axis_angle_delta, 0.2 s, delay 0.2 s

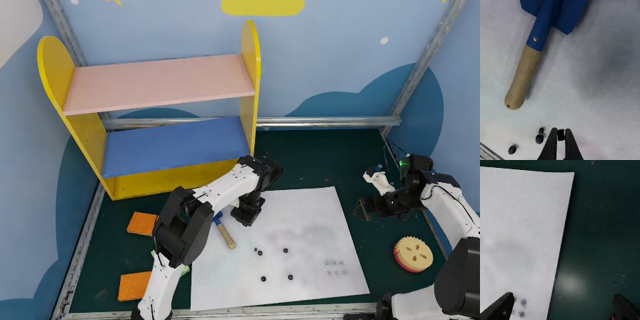R 293 -323 118, 27 25 -93, 26 -95 -18, 92. L 292 52 66, -8 6 -100, 83 -55 -10, 8. Camera -123 97 875, 64 -3 -77, -3 -100 2

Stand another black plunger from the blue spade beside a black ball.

right position: 0.0 0.0 0.0; rotation: 0.61 -0.33 0.73 0.1; gripper: 9.2
left position: -5.5 -9.1 0.2; rotation: -0.89 0.41 -0.22 24.7; gripper: 0.5
